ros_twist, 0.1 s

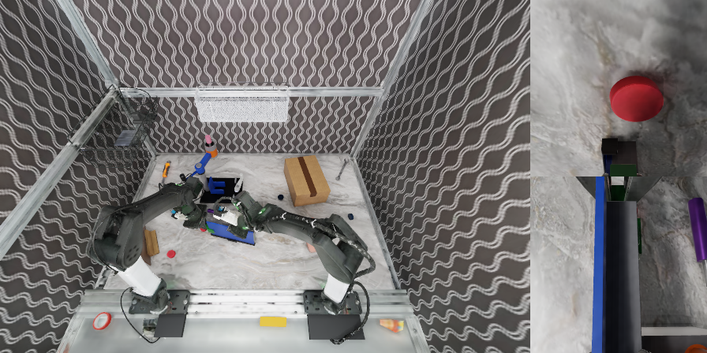R 247 71 109, 15 63 -77, 97 -23 0, 22. L 276 191 54, -6 -22 -97, 97 -23 -1, 12. Camera -105 -61 883, 62 0 -79, 0 -100 1

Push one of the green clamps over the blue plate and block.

right_twist: {linear: {x: 0.000, y: 0.000, z: 0.000}, angular: {x: 0.00, y: 0.00, z: 0.00}}
right_gripper: {position: 0.011}
left_twist: {linear: {x: 0.000, y: 0.000, z: 0.000}, angular: {x: 0.00, y: 0.00, z: 0.00}}
left_gripper: {position: 0.000}
